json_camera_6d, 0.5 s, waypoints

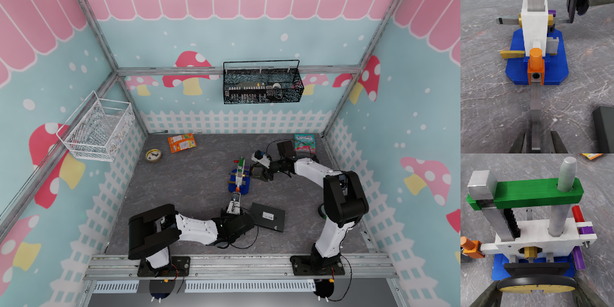R 116 84 912, -81 22 54, 21 -75 63, 63. L 23 237 856, 16 -35 93, 98 15 -11, 22. Camera 876, 0 -63 -78
{"right": {"position": [0.116, 0.084, 0.912], "rotation": [-0.543, -0.628, -0.558, 0.213, -0.746, 0.631], "gripper": 0.063}, "left": {"position": [0.023, 0.237, 0.856], "rotation": [0.097, -0.927, -0.363, 0.983, 0.146, -0.113], "gripper": 0.022}}

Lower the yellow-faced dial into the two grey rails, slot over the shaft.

{"right": {"position": [0.099, 0.081, 0.903], "rotation": [-0.485, -0.607, -0.629, 0.174, -0.772, 0.611], "gripper": 0.050}, "left": {"position": [0.023, 0.237, 0.856], "rotation": [0.096, -0.927, -0.363, 0.983, 0.146, -0.113], "gripper": 0.022}}
